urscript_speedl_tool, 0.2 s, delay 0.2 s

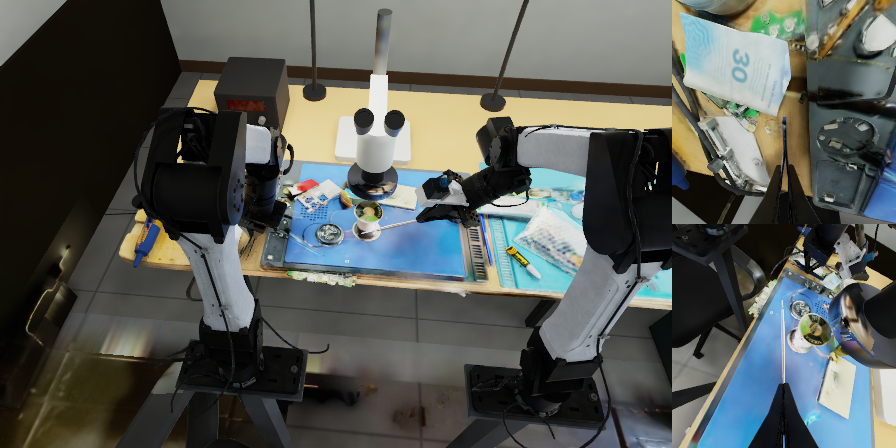R 167 635 507, -74 67 -1, -24 -25 94, 2. L -167 711 526, -23 97 1, 94 22 -25, 9. Camera 722, 0 79 61, 100 0 0

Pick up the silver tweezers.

speedl(in_tool([-0.001, 0.002, -0.001, 0.00, 0.00, 0.00]), a=5) # right
rq_move(255) # right
speedl(in_tool([-0.001, 0.003, -0.001, 0.00, 0.00, 0.00]), a=5) # left
rq_move(255) # left
